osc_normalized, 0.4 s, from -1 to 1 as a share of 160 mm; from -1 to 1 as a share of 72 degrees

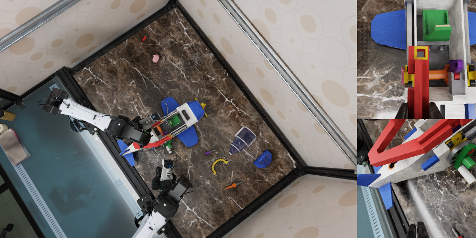R 156 -144 173, 5 74 -68, 75 -48 -46, 3. L 238 43 154, 48 -6 -87, -10 -99 1, 21. Camera 262 -157 1346, 9 12 -99, 81 -59 0

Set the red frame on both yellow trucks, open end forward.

[0.000, 0.000, 0.000, 0.000, 0.000, 0.000, 0.95, 0.001, -0.003, 0.002, 0.002, 0.000, 0.000, 1.00]
